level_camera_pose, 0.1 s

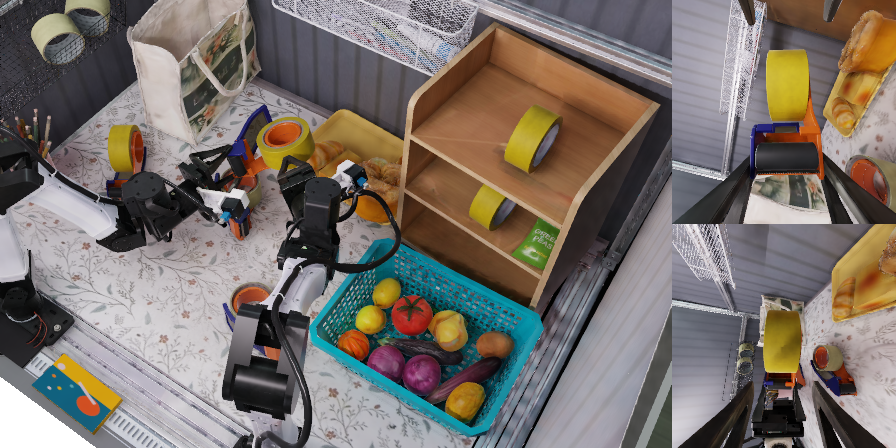R -81 1012 845, -29 21 94, 27 96 -13, 59. L -202 1044 899, 71 -6 70, 22 97 -13, 60. Camera 1248, 0 81 59, 100 1 0
R480753461471521594527596487059 L450761475571494570522597487060

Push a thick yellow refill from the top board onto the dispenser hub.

R476748452469510595536593502072 L449761475570493571522597487019
